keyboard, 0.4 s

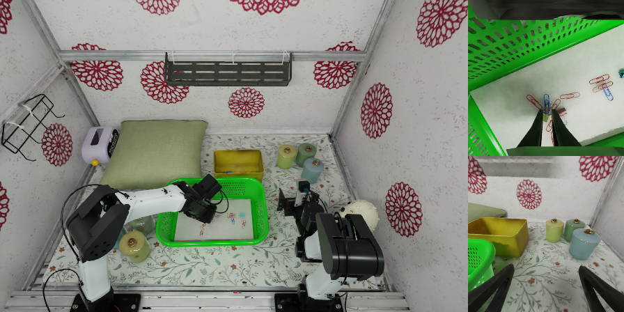R 221 745 495, -8 17 98, 100 0 8, 93. L -104 828 441, 11 95 28, 92 1 -38, 15. Camera 861, 0 75 67, 100 -1 0

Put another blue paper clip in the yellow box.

L> a3 f13 s3 k1 j1 x1
